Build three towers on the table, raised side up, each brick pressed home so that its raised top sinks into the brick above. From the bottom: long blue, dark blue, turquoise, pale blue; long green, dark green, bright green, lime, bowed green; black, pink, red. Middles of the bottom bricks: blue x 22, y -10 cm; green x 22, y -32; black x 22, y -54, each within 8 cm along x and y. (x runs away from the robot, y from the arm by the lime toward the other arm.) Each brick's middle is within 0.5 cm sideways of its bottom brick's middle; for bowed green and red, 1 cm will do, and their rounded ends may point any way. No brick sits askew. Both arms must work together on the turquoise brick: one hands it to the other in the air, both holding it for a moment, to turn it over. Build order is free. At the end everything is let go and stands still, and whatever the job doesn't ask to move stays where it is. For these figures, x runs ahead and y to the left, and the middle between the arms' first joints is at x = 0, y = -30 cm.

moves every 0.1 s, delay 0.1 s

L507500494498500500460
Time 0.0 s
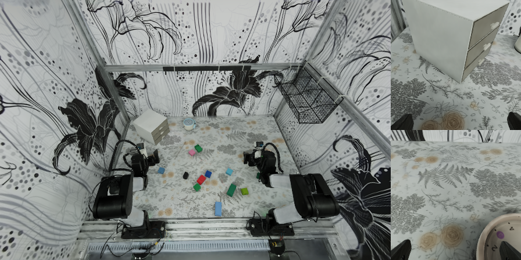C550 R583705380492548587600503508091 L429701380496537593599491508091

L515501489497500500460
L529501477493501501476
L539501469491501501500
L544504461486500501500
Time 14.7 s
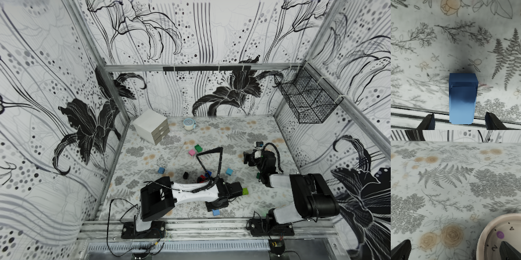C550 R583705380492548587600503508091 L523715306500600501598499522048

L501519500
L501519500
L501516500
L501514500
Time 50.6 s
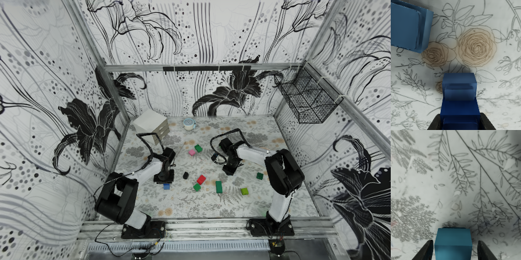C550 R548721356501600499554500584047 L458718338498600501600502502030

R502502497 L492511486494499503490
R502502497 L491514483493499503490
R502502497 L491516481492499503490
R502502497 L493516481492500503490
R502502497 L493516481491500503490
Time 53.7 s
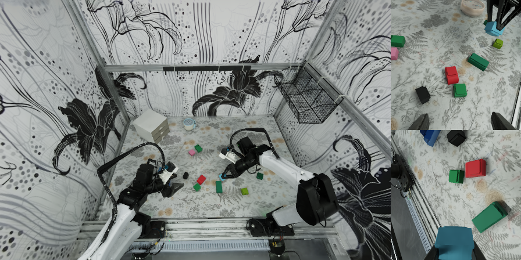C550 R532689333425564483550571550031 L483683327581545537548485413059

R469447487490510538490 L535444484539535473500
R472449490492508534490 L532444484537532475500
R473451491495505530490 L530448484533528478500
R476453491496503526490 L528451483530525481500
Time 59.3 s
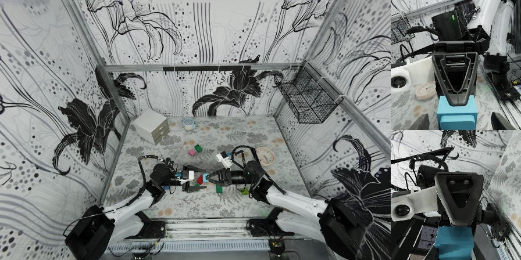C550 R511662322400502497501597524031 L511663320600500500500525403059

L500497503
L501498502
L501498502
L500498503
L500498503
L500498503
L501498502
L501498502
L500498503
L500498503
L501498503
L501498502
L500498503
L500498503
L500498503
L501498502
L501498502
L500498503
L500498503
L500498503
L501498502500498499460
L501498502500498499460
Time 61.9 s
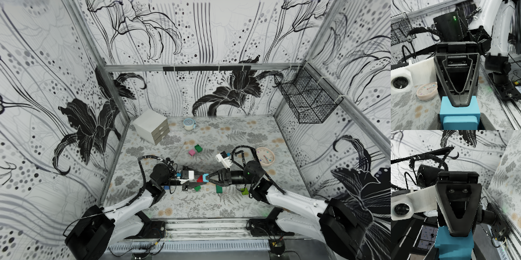C550 R511662322400502497501597524031 L511663321600499500501525403031

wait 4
R500500500501500500517
R500500500501500500517
R500500500501500500516
L500502500
L500504499
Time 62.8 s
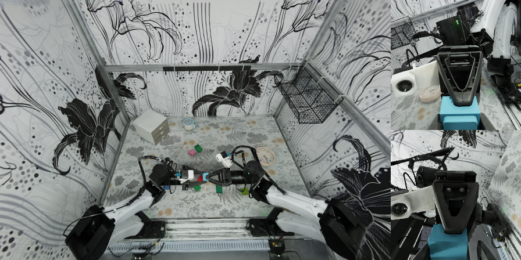C550 R511662322400501497501597524046 L511661321600497502502526404031

L500505499
L500505499
L500505499
R510501500 L491506499
R520501500 L483506499
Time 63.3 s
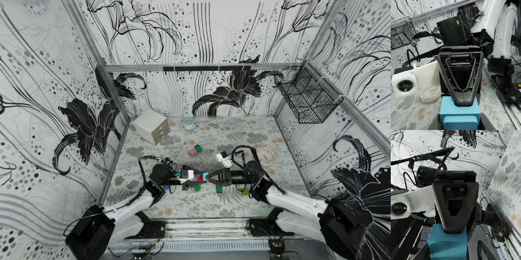C550 R511662322400501497501597525047 L511661321600497502503526404031

R534505501499500498500 L475509499498500504490
R543515501496500494500 L471511499497501507490
R541528499492499488500 L474517498496502511490
R536535498489498484500 L478524497494503515490
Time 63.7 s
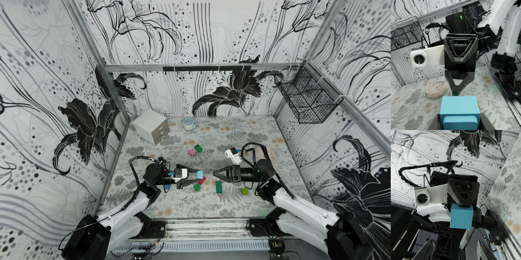C550 R523657326400500504501595531047 L502661324600499507507527404031

R530539497486498483500 L482525497494503517490
R527535498486498483500 L483522498494503517490
R525532497487499484500 L482523497494503517490
R524532496487499484500 L482525496493503517490
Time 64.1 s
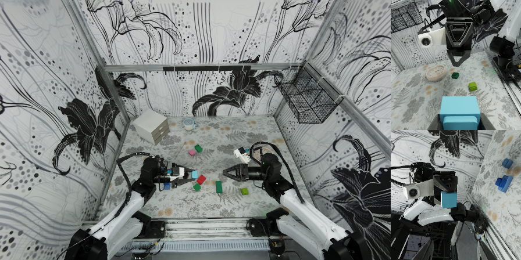C550 R532664329402515508517595526047 L497666326599514508505526403030

R526534496486500482500 L480527495493502519490
R529536496485501481500 L479527495493502521490
R537539497484504475500 L474531496492501527490
R544546499482506469500 L470536497491499533490
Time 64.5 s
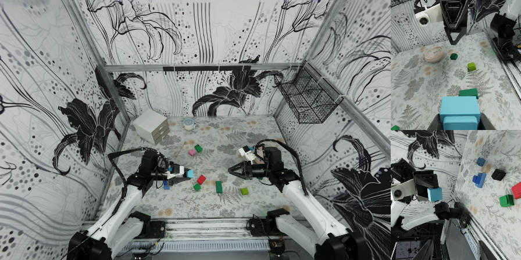C550 R540671334407534511536592518047 L492671329594533510502524403030

R551549499480508463500 L464540497490498539490
R556552499479510458500 L460543495489497543490
R559554498478511456500 L456541496489497545490
R562553499477512455500 L454541496488496547490
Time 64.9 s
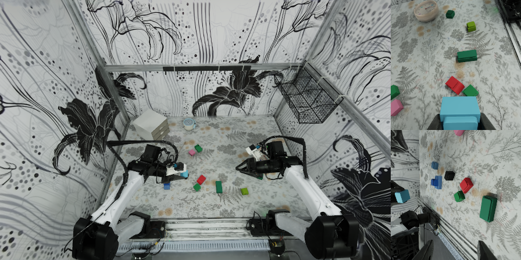C550 R553681340424563516564576504047 L484681333577563511500518402030

R567553502477514454500 L452541497488495547490
R571552504477515454500 L450540497488495548490
R572550505479516456500 L449539499489495545490
R573548505481516459500 L449536501490495542490
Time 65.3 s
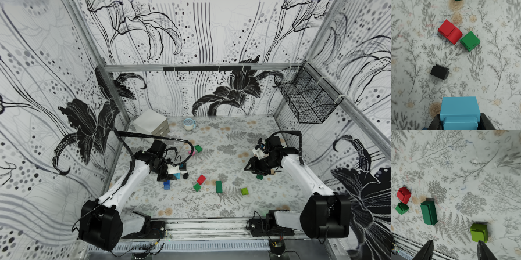C550 R571695346461591511590541486047 L472693337541591508499509400030

R564544503484514466500 L454534500491495535490
R555540503488512473500 L460532499493495530490
R537532500492508482500 L472526496495497519490
R523527496494506489500 L482522493495498511490
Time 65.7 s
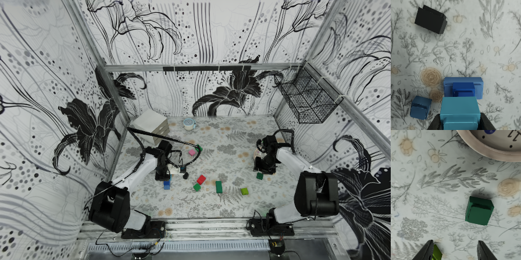C550 R589709351495600503596506472047 L460706340506600504502504400030

R512519490494504495500 L489515489495499506490
R507516485493504498500 L493509489495499503490
R505512482492504499500 L495505488494500502490
R503511480491504499500 L495505486494500502490
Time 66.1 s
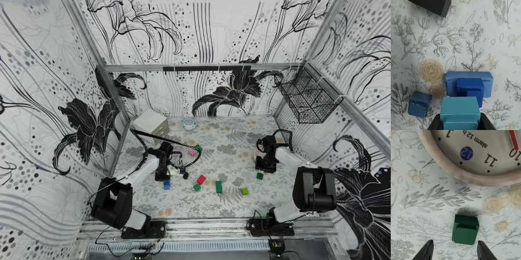C550 R591711354499600506596502472047 L458708341502600506503506400030

R502512479491504500500 L495504485493500502490
R502512479491504500500 L496505484493500501490
R502512479490503500500 L496504484492500501490
R501511479490503500500 L496504483492500501490
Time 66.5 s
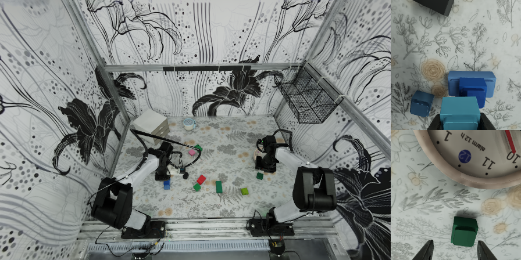C550 R592712354500600506596502472047 L458708342501600506503506400030

R501511479490503500500 L496504483492500501490
R501510479491503501500 L496504484492500501490
R501510479491504501500 L496504484493500501490
R501510479491503501500 L496504484493500501490
R501510479491503501500 L496504484492500501490
R501510479491503501500 L496504483492500501490
R501510479491504501500 L496504483492500501490
R501510479491504501500 L496504484492500501490
R501508481491503501500 L496504484492500501490
R500507483492503500500 L496504484492500501490
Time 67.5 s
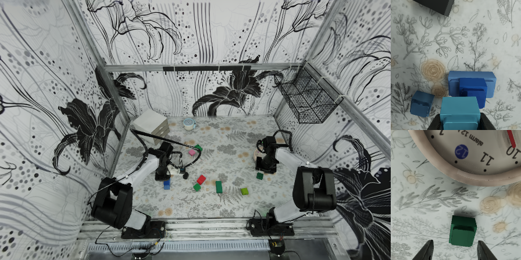C550 R592712353500600505596502471047 L458708342501600506503506400030

R500507483492503500500 L496504484493500501490
R500507484493503500500 L496504484493500501490
R500507484493502500500 L497504485493500501490
R500507484493502500500 L497503486493500501490
R500507483492502500500 L497503486493500501490
R500507483492502500500 L497503486493500501490
R500507483492502500500 L497502486494500501490
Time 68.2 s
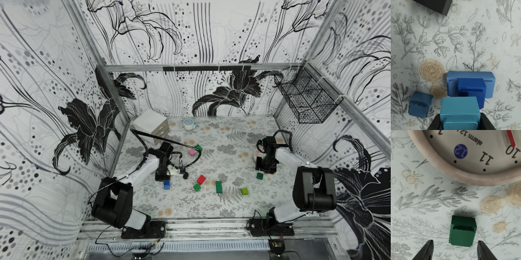C550 R592712353500600505596502470047 L458709341501600506503506400030

R500507484493502500500 L497502486494500501490
R500507484493502500500 L498502488495500500490
R500506485493502500500 L498502489495500500490
R500505487494502500500 L498502490495500500490
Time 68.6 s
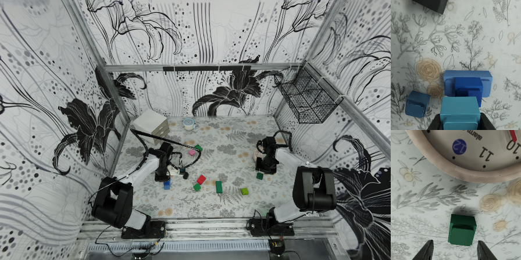C550 R592713352500600503595501470047 L457709340501600504503504400030

R500505488494502500500 L498502490495500500490
R500504488494501500500 L499501490496500500490
R500504488495501500500 L499501490496500500490
R503506488495505501500 L499502491496500499490
R506509488495509501500 L499504491496500498490
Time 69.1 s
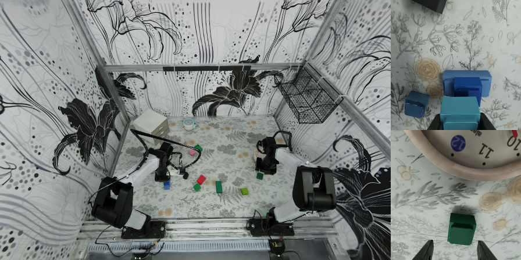C550 R592713352500600503595501470047 L457709340500600504503504400030

R507513488495511501500 L499505491496500498490
R505517490495510501500 L501506492496501497490
R501519492496507500500 L501504493496501497490
R499519494497505500500 L501504494497501498490
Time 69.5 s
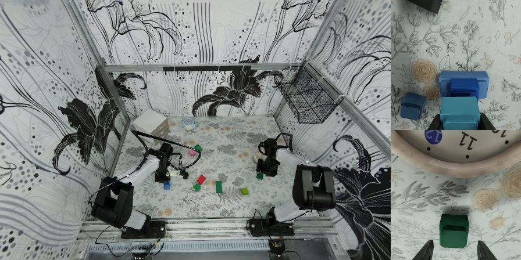C550 R594717350500600500592500462047 L457710339501600503503503400030

R498516495498503500500 L500503494497501498490
R498514496 L500503494497501498490
R499510497 L500503494497501499490
R499509496 L500503493497500499490
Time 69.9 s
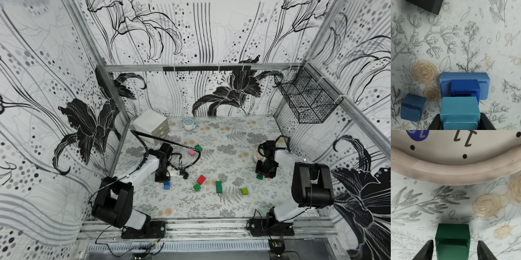C550 R594720350500600500592500460047 L457710340502600503503503400030

R498507495 L500503493497500499490
R498506493497501500500 L500502493497500499490
R498505492497501500500 L500502493497501499490
R498504492497501500500 L500502494497501499490
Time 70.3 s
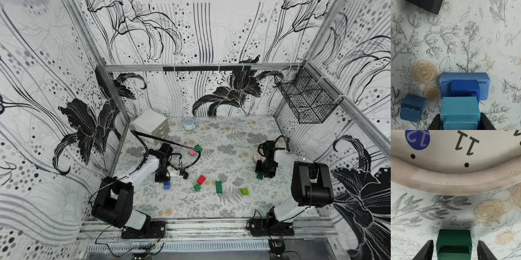C550 R594721351500600501592501460047 L457710339502600503503503400030

R498504492497501500500 L500502494497501499490
R498504492497501500500 L500502494497500499490
R498504492497501500500 L500502494497500499490
R498504492496501500500 L500502494497500499490
R498504492497501500500 L500502494497501499490
R498504492497500500500 L500502494497501499490
R498503492497500500500 L500502494497500499490
R498503492496500500500 L500502494497500499490
R498503492497500500500 L500502494497500499490
R498503492497500500500 L500502494497500499490
R498503492497500500500 L500502494497500499490
R498503492497500500500 L500501494
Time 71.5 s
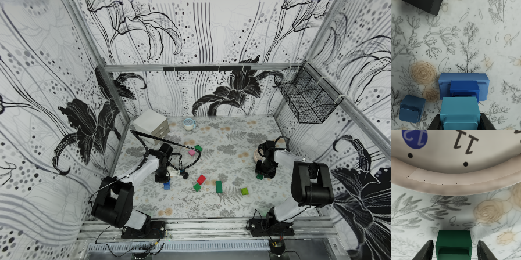C550 R594721351500600501591501459047 L458711339502600502503502400030

R498503492496500500500 L499501495
R498503493497500500500 L499500497
R499502495 L499500497
R499502495 L499500498
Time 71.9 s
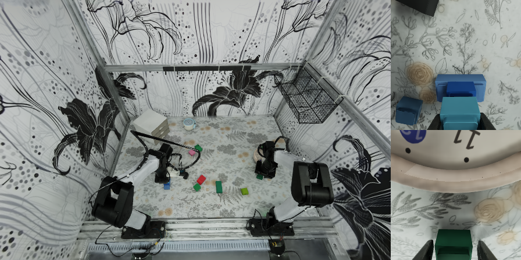C550 R594722350500600500591500459047 L458711338503600501503501400030

R499502496 L499500498
R499501496 L499500498
R499501496 L499500498
R499501496 L499500498
R499501496
R499501496
R499501496
R500501496
R500501497
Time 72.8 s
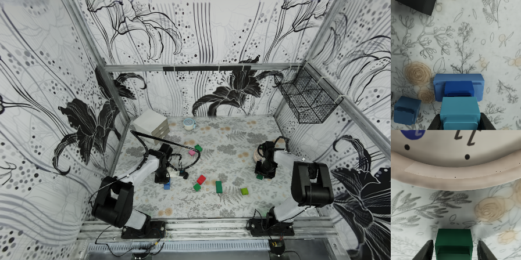C550 R594722350500600500591500459047 L457711338503600500503500400030

R500501498
hold
hold
R500501498499500500460 L500501501
R500501499499500500460 L500503502
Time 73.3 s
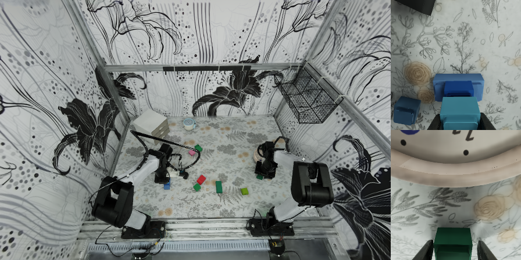C550 R594722349500600499591500459031 L457711338503600500503500400030

R500501499499500500469 L500504502
R500501499500500500469 L500505502
R500501499499500500469 L501504503
L501504504
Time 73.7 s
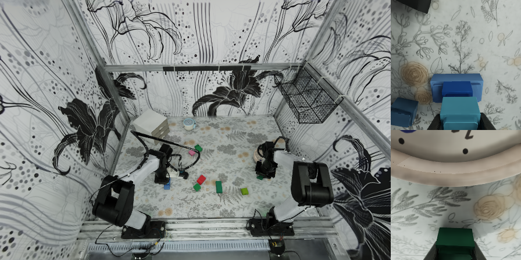C550 R594722349500600499591500459031 L457712337502600499503499400030

R500492499 L501505502
R499483499 L500507501500501500490
R483474496500498500490 L499508499499501500490
R468466497502496500490 L498510497498500501490
R447467494504492500490 L498510497
R435473489503490501490 L498510497
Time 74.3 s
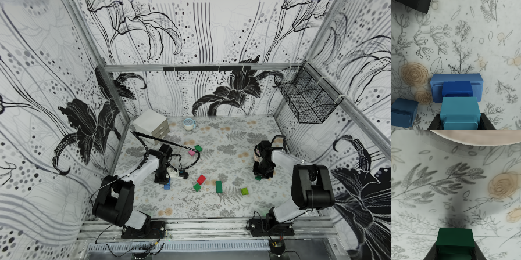C550 R584716346501600497594498466031 L457712337503600499502499400030

R428481485502488501490 L498510497
R427484485502488501490 L498510497
R426483488503489502490 L498510497
R425483490504489502490 L498510497
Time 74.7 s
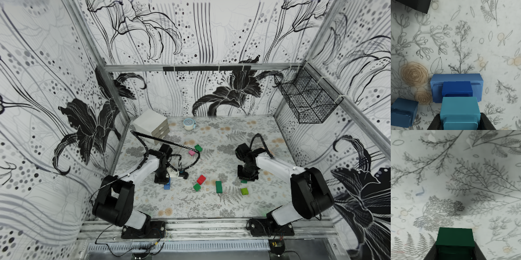C550 R560712339502600498599498487031 L457712337503600499502499400030

R429487491503491502490 L498510497
R434490490502493501490 L498510497
R447496493501496501490 L498510497
R457501496501499501490 L498510497
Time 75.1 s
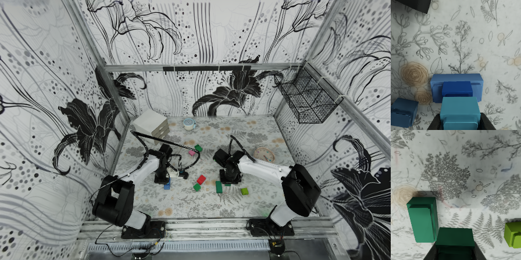C550 R537710334502600499600498501031 L457712337503600499502499400030

R475507500 L498510497
R485510503502502502490 L498510497
R490505507503502503490 L498510497
R493502507503501503490 L498510497
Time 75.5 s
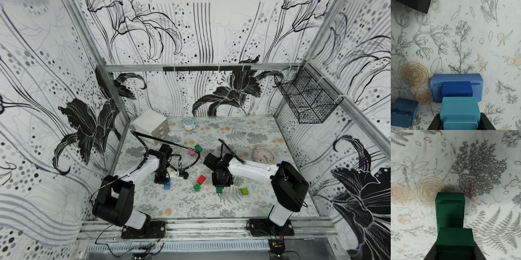C550 R532713333502600499600498501031 L457712337503600499502499400030

R495501505 L498510497
R496501504 L498510497
R497501503 L498510497
R497501503 L498510497
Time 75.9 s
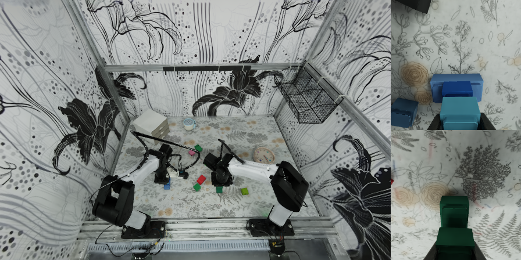C550 R531713333501600500600499501031 L457712337503600499502499400030

R497500503 L498510497
R497500503 L498510497
R497500503 L498510497
R497500503 L498510497
R497500503 L498510497
R498500503 L498510497
R498500502 L498510497
R499500502 L498510497
L498510497
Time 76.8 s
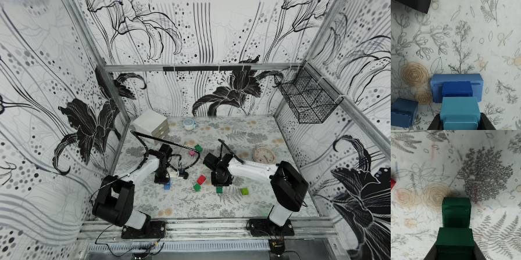C550 R531713334501600500600499501031 L457712337503600499502499400030

L498510497
L498510497
R501502500 L502507501502501499490
R502504499500499500490 L506504506506502498490
R502507498 L507504508506502498490
R502508499 L507504510505502498490
R501507500 L506504513504501498490
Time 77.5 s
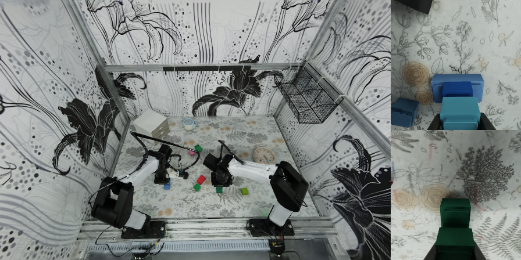C550 R531715333501600500600499501031 L457712338503600501502501400030

R500507500 L506503514504501498490
R499505500 L495504507501499503490
R499505500 L485505501499498508490
R501506499 L485503500499498508490
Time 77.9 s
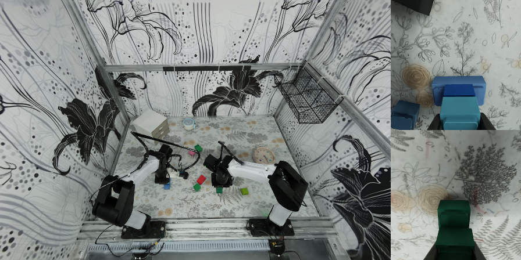C550 R531716333501600500600499501031 L457713338503600500502500400030

R502507498499499499490 L486503500500499507490
R504510497498499498490 L500503492497501501490
R506512495497499497490 L514504483494503495490
R505512495498499497490 L513504484494502495490
R505512495498499497490 L512504485494502496490
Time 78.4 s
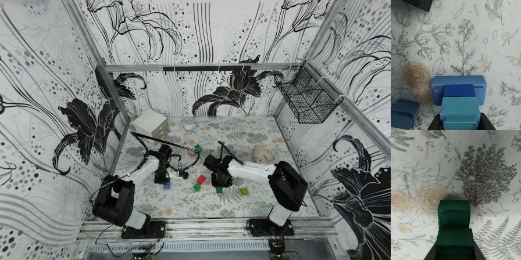C550 R531716333501600500600499501031 L457713338503600500501500400030

R505512495498499497490 L502506488495500499490
R505512495497499497490 L494509491496499502490
R506512495497499497490 L493512489495499503490
R505512495497499497490 L493514486493499503490
R505512495497499497490 L494514486493499503490
R505512495497499497490 L494514486493499503490
R506512495497499497490 L494514486493499503490
R505512495497499497490 L494514486493499503490
R506512495497499497490 L494514486493499503490
R506512495497499497490 L494514486493499503490
R505512495497499497490 L494514486493499503490
R506512495497499497490 L494514486493499503490
R497509503500499501490 L498505490496500501524
R489507511502500505490 L502497495499500499524
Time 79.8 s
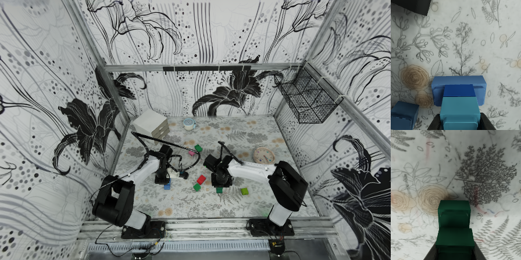C550 R531716333501600500600499501031 L457713338503600500501500400031

R488507512502499505490 L501490498499500499522
R488507512501499504490 L501481506502500500500
R489505509501498504490 L501471509
R488503508501498505490 L502463509504500499500
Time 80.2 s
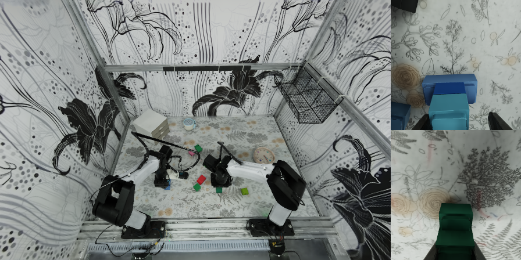C550 R531717334501600500600499501031 L457711336503600496501496400054

R491504494496498503490 L501465506503500499500
R494506480491497502490 L500469503
R495506481491498502490 L500479501
R495506482492497502490 L500486501
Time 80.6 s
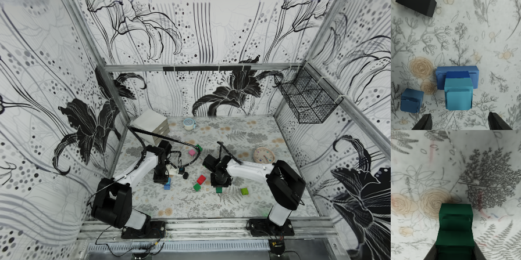C550 R531717334501600500600499502031 L457704337503600497501497400054

R507506494497499498490 L501489502
R519507505501502493490 L501490504504500499500
R518507505501501493490 L502490505504500499500
R517507504500501494490 L502490506504500499500
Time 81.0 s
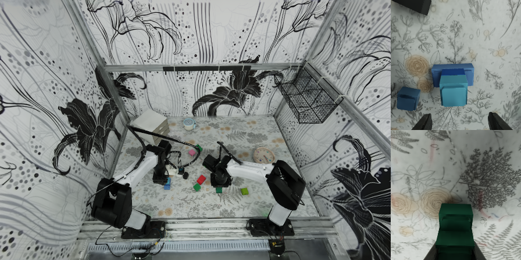C550 R531717334501600500600499502031 L457704336502600495501495400054

R512510496497500495490 L502490506504500499500
R508513488494499497490 L502490506504500499500
R511516486493499496490 L502490506504500499500
R513520485492499494490 L502490506505500499500
R514520486492500494490 L502491506504500499500
R514519486492500494490 L502492505504500499500
R514519486492500494490 L502494505503500499500
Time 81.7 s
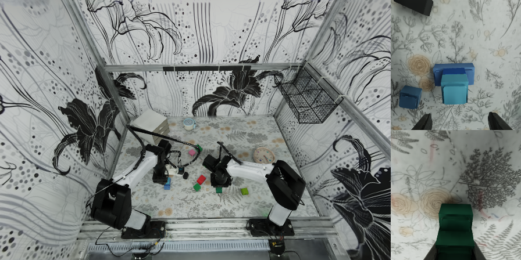C550 R531717334501600500600499502031 L457703337503600496501496400054

R514519486492500494490 L502494505503500499500
R514519486492499494490 L502494505503500499500
R514519486492499494490 L502494505503500500500
R514519486492500494490 L502494505503500499500
R514519486492500494490 L501494504503500500500
R514519486492500494490 L501495503
R514519486492499494490 L501495503
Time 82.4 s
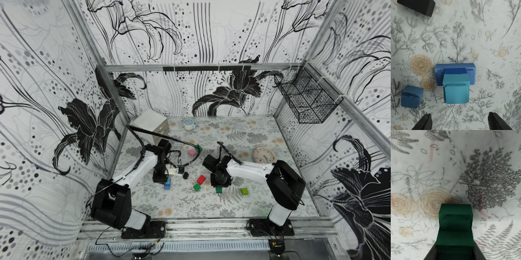C550 R531717334501600500600499502031 L457702337503600497501497400054

R514519486492499495490 L501495503
R514519486492500494490 L501495503
R514519486492500494490 L501495503
R514519486492500494490 L500496503
R514519486492500494490 L499497502
R514519486492499494490
R514519486492499494490
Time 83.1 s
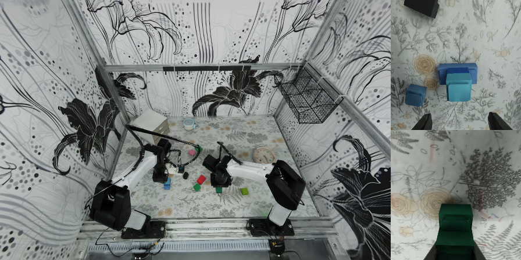C550 R531717334501600500600499502031 L457701338503600499501499400054

R514519486492500494490
R508507495497500498524 L507501500501498500494
R502496505502500501524 L514503499501496501494
R501489502501500500521 L527506496500490501500
R497480502 L537509496500485501500
R498462502501500501500 L545512496500477501500
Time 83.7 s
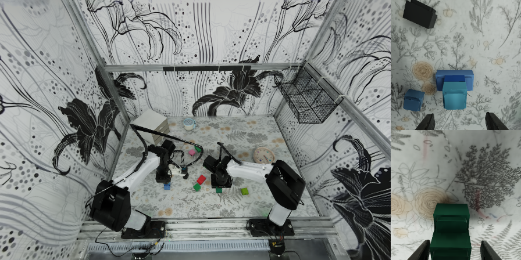C550 R531718333502600500600498502053 L464701336503600499505499400048

R500446503 L550515497500470501500
R514434510500497502500 L553515497501465502500
R530431515500496501500 L555515498501462502500
R553447522498493499500 L554516499502462502500
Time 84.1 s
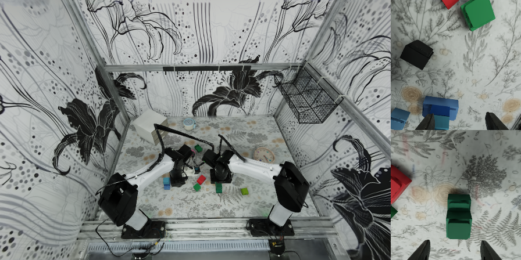C550 R530704336500600502600500503053 L479704333501600499525498403048

R567462526497491498500 L553517499502462502500
R572478528496488498500 L546520498502468501500
R569484530497486499500 L541523499501472501500
R560488529499485501500 L526525501501480501500
